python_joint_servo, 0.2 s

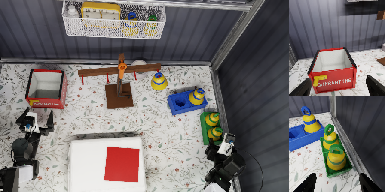R joints -45 59 23 4 -23 -14, 271 -477 137, 83 -28 -48, -31 -95 0, 73. L joints 2 97 22 75 10 6, 415 289 159, 99 -14 0, -14 -99 -7, 92. Camera 2 -2 1205, 42 -13 -90, -6 -99 12
right.servo_j([-0.790, 1.025, 0.407, 0.071, -0.395, -0.238])
right.gripper.move(0.073)
left.servo_j([0.031, 1.695, 0.382, 1.305, 0.179, 0.098])
left.gripper.move(0.092)

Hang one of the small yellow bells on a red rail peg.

right.servo_j([-0.783, 1.034, 0.403, 0.085, -0.390, -0.234])
